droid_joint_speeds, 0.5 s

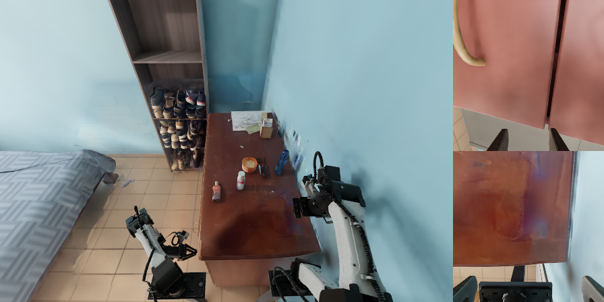R joints -15 63 67 -80 -4 -14, 196 -269 200, 25 0 -97, 0 -100 0, 92. L joints 42 191 91 -56 47 71, 175 221 -257, 3 -96 -28, 2 -28 96, 36. Camera -96 43 839, 70 -1 -72, -2 -100 0

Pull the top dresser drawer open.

[0.00, 0.00, 0.00, 0.00, 0.00, 0.00, 0.02, -0.04, -0.90, -0.77, 0.50, 0.15, -0.47, 0.62]
